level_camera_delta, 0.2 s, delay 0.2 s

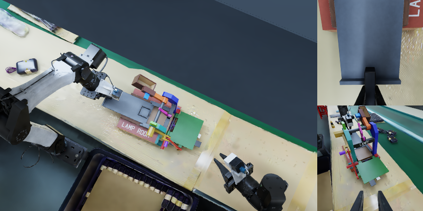R 194 849 64, -58 41 71, 78 0 63, 23. L -217 978 326, 22 97 -9, -40 1 -92, 14. Camera 1053, 0 96 27, 100 0 0

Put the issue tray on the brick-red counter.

R500500500500500500501 L520504492499499499486
